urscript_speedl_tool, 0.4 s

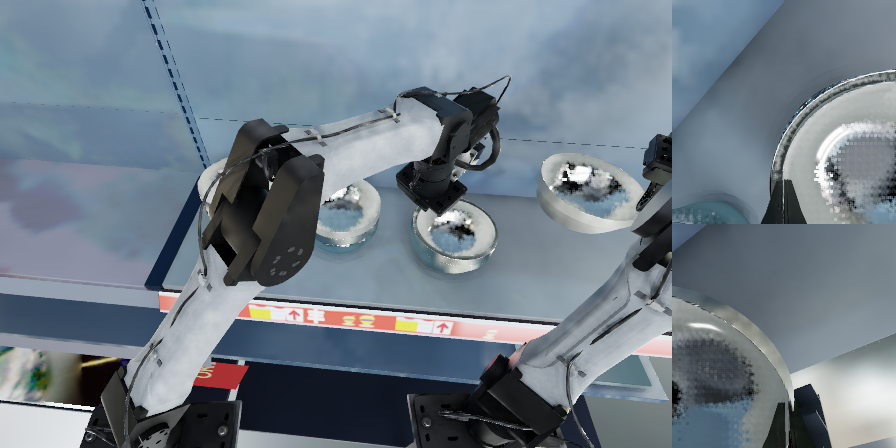R 463 362 336, -1 100 8, 84 5 -54, 4. L 180 468 431, 20 93 31, 64 12 -76, 3. Camera 575, 1 78 63, 100 -2 0

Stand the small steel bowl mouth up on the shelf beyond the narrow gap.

speedl(in_tool([0.000, 0.000, 0.000, 0.00, 0.00, 0.00]), a=5) # right
rq_move(255) # right
speedl(in_tool([0.000, -0.002, 0.001, 0.02, -0.01, 0.01]), a=5) # left
rq_move(216) # left
